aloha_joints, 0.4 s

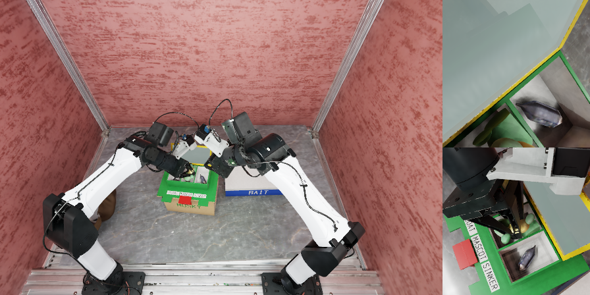R joints 38 90 110 -67 -16 -15, 278 -27 340, 35 60 -72, 86 -50 0, 28. L joints -25 97 91 -57 30 5, 323 54 209, 12 -61 -78, -64 -65 41, 18. Camera -117 -56 892, 63 0 -77, 0 -100 1
[-0.432, 1.697, 1.581, -0.998, 0.516, 0.082, 0.20, 0.655, 1.568, 1.913, -1.176, -0.278, -0.262, 0.31]

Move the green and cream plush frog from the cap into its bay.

[-0.432, 1.682, 1.586, -1.006, 0.506, 0.096, 0.15, 0.655, 1.568, 1.913, -1.176, -0.278, -0.262, 0.30]
